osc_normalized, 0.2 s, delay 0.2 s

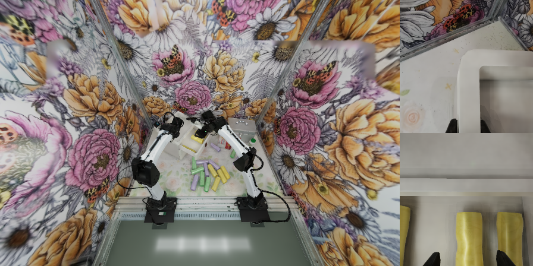R 417 64 260, 31 56 -77, 87 -50 -1, 53. L 388 309 263, 44 59 -68, 86 -50 12, 17. Camera -128 55 901, 65 -1 -76, -1 -100 1

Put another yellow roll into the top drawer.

[-0.201, -0.135, 0.026, -0.008, 0.006, 0.007, -0.15, 0.000, 0.000, 0.000, 0.000, 0.000, 0.000, 0.93]
